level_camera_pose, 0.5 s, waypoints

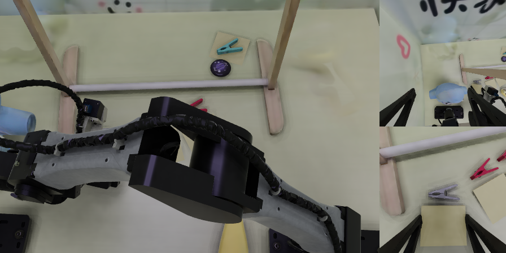R -177 688 268, 15 81 57, 97 -2 -23, 77. L -420 381 394, 2 87 49, 100 1 -5, 93. Camera 703, -1 90 43, 100 1 0
R456672317515581557597498477077 L395595349502587549600501495093

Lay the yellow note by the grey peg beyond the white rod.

R455661318506581559600498493073
